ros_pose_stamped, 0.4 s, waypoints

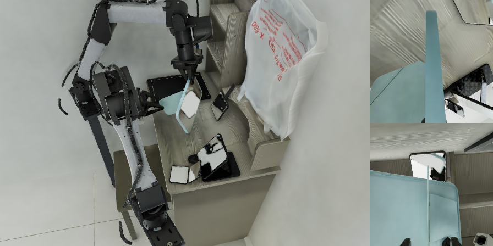R 212 29 105, 90 -29 -34, 33 94 6, 32. L 333 8 177, -3 -34 -94, 57 -77 26, 9. Camera -105 -642 832, 36 56 -75, 84 -54 0
right_pose: {position: {x: 0.2117, y: 0.0289, z: 0.1047}, orientation: {x: 0.154, y: 0.803, z: -0.072, w: 0.572}}
right_gripper: {position: 0.0316}
left_pose: {position: {x: 0.3334, y: 0.0084, z: 0.1769}, orientation: {x: 0.940, y: 0.295, z: -0.065, w: 0.161}}
left_gripper: {position: 0.0091}

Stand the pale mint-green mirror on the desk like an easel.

right_pose: {position: {x: 0.1702, y: 0.0263, z: 0.1454}, orientation: {x: 0.224, y: 0.845, z: 0.001, w: 0.486}}
right_gripper: {position: 0.0318}
left_pose: {position: {x: 0.3311, y: 0.0064, z: 0.1806}, orientation: {x: 0.946, y: 0.263, z: -0.058, w: 0.180}}
left_gripper: {position: 0.0000}
